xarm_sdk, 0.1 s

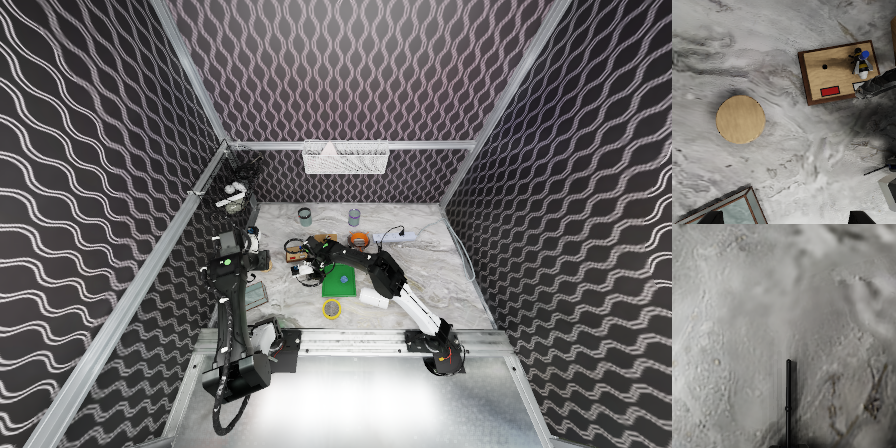R 254 193 14, -18 47 -87, 93 36 0, 8. L 238 349 227, 57 0 -82, 0 -100 0, 58. Camera -126 58 887, 63 1 -78, 1 -100 -1
right.set_servo_cartesian([253.8, 193.4, 14.2, 179.9, -29.8, 110.8])
right.set_gripper_position(73)
left.set_servo_cartesian([237.7, 349.5, 227.4, 179.8, -34.7, 0.3])
left.set_gripper_position(529)

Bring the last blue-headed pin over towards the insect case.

right.set_servo_cartesian([254.0, 193.8, 14.3, 179.9, -29.8, 110.8])
right.set_gripper_position(240)
left.set_servo_cartesian([237.5, 349.4, 227.3, 179.9, -34.7, 0.3])
left.set_gripper_position(540)
